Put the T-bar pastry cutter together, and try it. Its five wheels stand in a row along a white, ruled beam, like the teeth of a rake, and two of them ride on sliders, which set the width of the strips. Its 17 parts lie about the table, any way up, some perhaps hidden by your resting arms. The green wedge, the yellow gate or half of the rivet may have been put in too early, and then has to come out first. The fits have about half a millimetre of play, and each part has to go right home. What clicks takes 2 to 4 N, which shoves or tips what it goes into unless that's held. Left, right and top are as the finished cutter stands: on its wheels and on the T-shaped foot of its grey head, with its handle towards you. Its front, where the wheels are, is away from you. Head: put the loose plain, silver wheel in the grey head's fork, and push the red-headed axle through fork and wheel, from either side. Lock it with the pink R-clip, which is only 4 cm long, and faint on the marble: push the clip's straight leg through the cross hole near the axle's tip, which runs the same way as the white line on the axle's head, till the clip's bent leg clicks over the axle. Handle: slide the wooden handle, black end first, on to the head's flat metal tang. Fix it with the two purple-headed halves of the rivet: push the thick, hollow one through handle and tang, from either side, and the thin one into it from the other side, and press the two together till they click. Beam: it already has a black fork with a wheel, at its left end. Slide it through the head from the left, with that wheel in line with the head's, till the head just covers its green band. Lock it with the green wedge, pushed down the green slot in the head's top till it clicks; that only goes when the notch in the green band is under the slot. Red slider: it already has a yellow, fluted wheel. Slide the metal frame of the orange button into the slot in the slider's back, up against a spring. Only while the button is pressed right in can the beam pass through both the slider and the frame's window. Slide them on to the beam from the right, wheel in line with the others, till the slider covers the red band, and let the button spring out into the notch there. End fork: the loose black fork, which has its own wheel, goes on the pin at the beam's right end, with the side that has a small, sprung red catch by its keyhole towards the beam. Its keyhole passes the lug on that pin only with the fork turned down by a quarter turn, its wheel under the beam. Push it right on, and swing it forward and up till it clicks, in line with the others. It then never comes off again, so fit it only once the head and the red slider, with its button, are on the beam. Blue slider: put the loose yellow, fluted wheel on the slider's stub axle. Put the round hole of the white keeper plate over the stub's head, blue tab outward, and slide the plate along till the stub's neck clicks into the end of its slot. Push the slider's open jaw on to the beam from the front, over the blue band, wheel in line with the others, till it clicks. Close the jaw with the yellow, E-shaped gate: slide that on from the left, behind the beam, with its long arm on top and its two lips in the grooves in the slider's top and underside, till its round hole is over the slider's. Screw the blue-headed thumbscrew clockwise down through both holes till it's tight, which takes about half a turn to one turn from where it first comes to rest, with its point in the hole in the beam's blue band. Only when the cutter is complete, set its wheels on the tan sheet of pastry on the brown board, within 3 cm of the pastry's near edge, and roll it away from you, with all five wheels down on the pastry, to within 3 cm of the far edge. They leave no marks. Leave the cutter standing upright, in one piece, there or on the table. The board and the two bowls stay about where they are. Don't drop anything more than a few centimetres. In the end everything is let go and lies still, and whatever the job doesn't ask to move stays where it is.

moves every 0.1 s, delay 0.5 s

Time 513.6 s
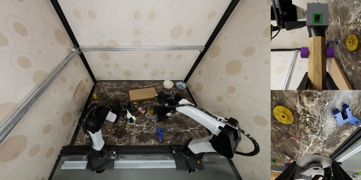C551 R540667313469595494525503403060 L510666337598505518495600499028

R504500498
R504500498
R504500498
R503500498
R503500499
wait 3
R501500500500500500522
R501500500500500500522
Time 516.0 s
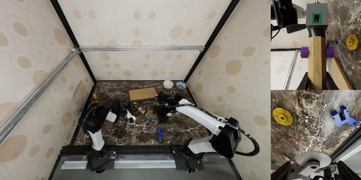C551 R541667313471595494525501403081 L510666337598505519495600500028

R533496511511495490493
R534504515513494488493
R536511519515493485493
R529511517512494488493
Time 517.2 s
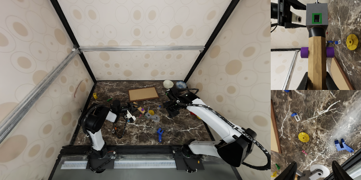C551 R564660323492598519537521409058 L510666337598505519495600500028

R528511528513497484493
R530512529512497482493
R532514531512497481500
R530514528510498482500
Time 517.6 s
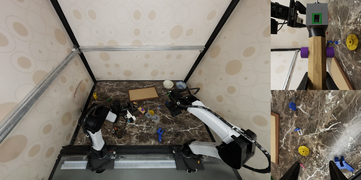C551 R571664329503596529544525414048 L510666337598505519495600500028

R531517530509499481500
R532518532509499479500
R531517529508500481500
R533517529507500480500
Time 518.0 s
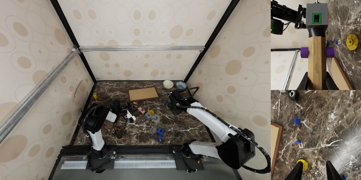C551 R580668335517591538550526417039 L510666337598505519495600500028

R534516531507501480500
R533516530507501480500
R534518529506502480500
R535518530505502480500
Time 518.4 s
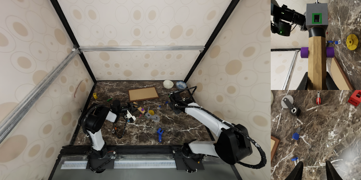C551 R589675341532585542555520419039 L510666337598505519495600500028

R536518531505503480500
R527512523505502485500
R524510520505502488500
R522508518505502490500
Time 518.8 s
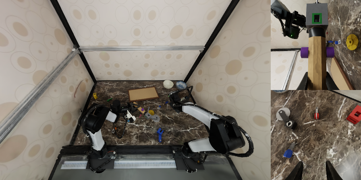C551 R598681348546577544558512419039 L510666337598505519495600499028

R523512517503502491500
R521512515502502492500
R517509514503501493500
R515506513504501494500
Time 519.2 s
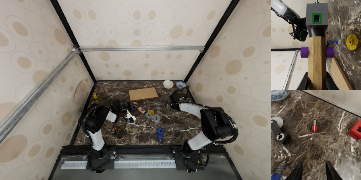C551 R606686355557569545558505419039 L510666337598505519495600499028

R513504512504501494500
R510503509503502495500
R510504508503502496500
R510504508503502497500
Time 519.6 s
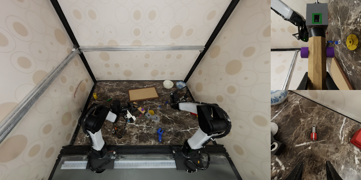C551 R611691358561566543557501418039 L510666337598505519495600499028

R511504509503502498500
R510504509503501498500
R507503508503501498500
R505501508503501498500
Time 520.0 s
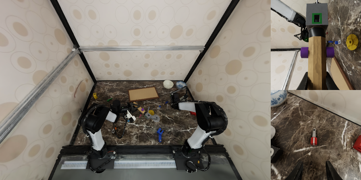C551 R613692360563564544558499418039 L510666337598505519495600499028

R504501507503501499500
R504500506503501499500
R504501506503501499500
R504501505503501499500
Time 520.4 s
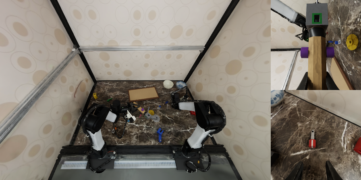C551 R615693361564564543557499418039 L510666337598505519495600499028

R503501505503501499500
R503501505503501499500
R503501505503501499500
R503501505503501499500
R503501505503501499500
R503501505503501499500
R503501505503501499500
R503501504
R503501502
R503500501
R502500500
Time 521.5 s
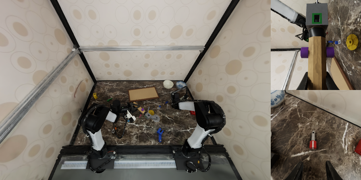C551 R615693361564563544557500418039 L510666337598505519495600499028

R502500499
R501501498
R501501498
R501501498
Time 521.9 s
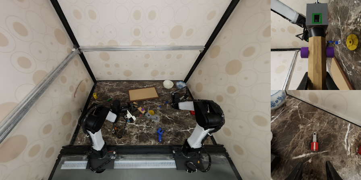C551 R616694363564562545557501418039 L510666337598505519495600499028

R501501498
R501501498
R501501498
R501501498
R506506502
R510509506
R510510507500499499500
R508507510
R504503513503498500500
R504503513502498501500
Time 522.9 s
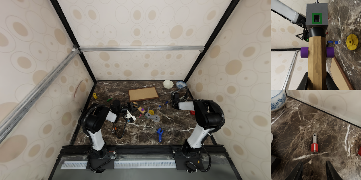C551 R616693363565561545556501417039 L510666337598505519495600499028

R503503512502498501500
R503502512502498501500
R500501510502497502500
R500502510502497502500
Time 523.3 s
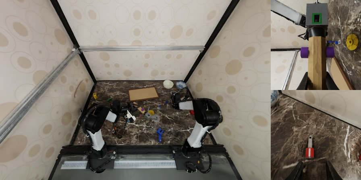C551 R621697363567561543555498417039 L510666337598505519495600499028

R500502511502497503500
R499503510502498503500
R497501509502498503500
R495501507502497503500
